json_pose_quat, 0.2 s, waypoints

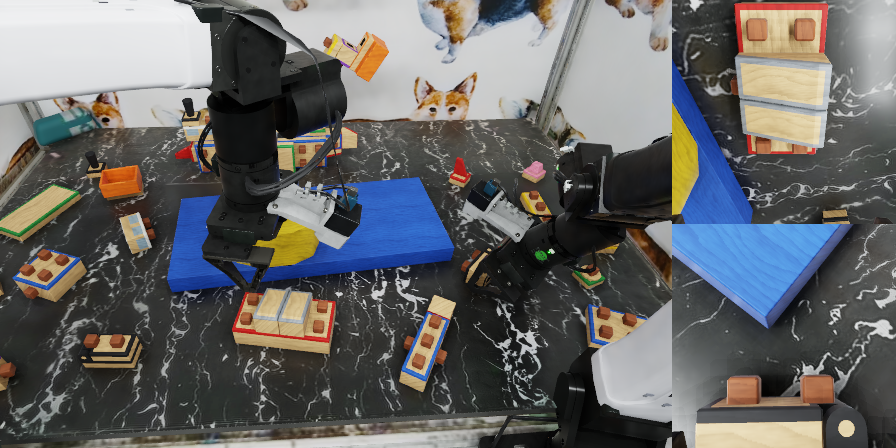R 268 -294 20, 38 38 -84, 70 -72 -1, 89. L 194 32 145, -1 2 -100, -98 19 1, 83. Camera -158 -35 505, 74 -4 -67, -6 -100 0
{"right": {"position": [0.268, -0.294, 0.020], "rotation": [0.109, -0.889, -0.360, -0.260], "gripper": 0.089}, "left": {"position": [0.194, 0.032, 0.145], "rotation": [0.004, -0.637, 0.771, 0.013], "gripper": 0.083}}

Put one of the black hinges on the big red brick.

{"right": {"rotation": [0.108, -0.891, -0.357, -0.260], "gripper": 0.049}, "left": {"rotation": [0.005, -0.637, 0.771, 0.013], "gripper": 0.084}}
